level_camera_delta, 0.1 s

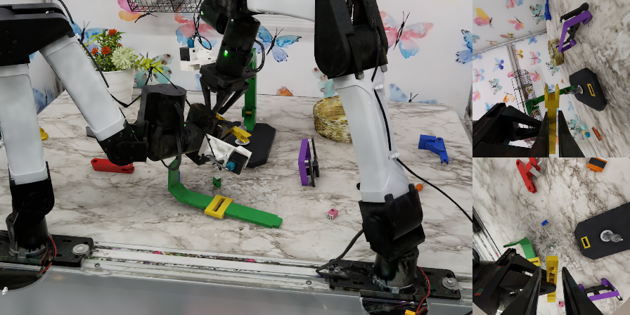R -41 450 1021, -30 95 5, 58 14 80, 30. L -16 478 993, 67 18 73, -31 95 5, 10. Camera 617, 0 48 88, 100 0 0

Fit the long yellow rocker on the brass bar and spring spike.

R507487500500501500501 L500500500500500500490
